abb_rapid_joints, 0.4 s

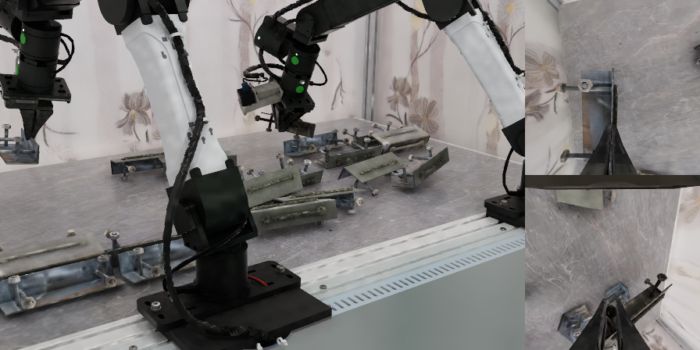R joints 28 126 103 -43 11 -56, 479 -104 87, 44 -1 -90, 89 -17 43, 13. L joints 10 117 102 -56 -2 17, 460 411 144, 34 12 -93, -6 -99 -15, 3. Camera -628 649 401, 80 -51 -30, -54 -84 0
T_ROB_R: MoveAbsJ [28.3,125.7,102.6,-43.2,11.1,-55.9], vmax, fine, tool0;
T_ROB_R: g_MoveTo 12.7;
T_ROB_L: MoveAbsJ [10.0,117.0,102.1,-55.6,-2.3,17.2], vmax, fine, tool0;
T_ROB_L: g_MoveTo 2.9;

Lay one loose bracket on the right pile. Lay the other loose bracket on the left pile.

T_ROB_R: MoveAbsJ [25.7,118.5,97.1,-44.5,7.9,-59.7], vmax, fine, tool0;
T_ROB_R: g_MoveTo 0.0;
T_ROB_L: MoveAbsJ [13.7,101.6,89.7,-59.8,1.9,20.6], vmax, fine, tool0;
T_ROB_L: g_MoveTo 0.0;
